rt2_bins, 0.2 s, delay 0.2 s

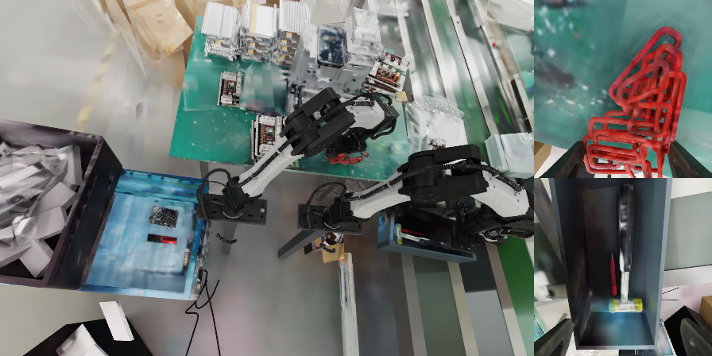R -29 -482 103, -1 -6 -100, -99 14 1, 93. L 228 -175 41, 7 7 -100, 36 -93 -4, 74. Camera -263 169 875, 40 -12 -91, 6 -99 16

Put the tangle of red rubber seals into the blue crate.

0 128 128 128 128 128 128 0 128 128 129 128 128 128 81
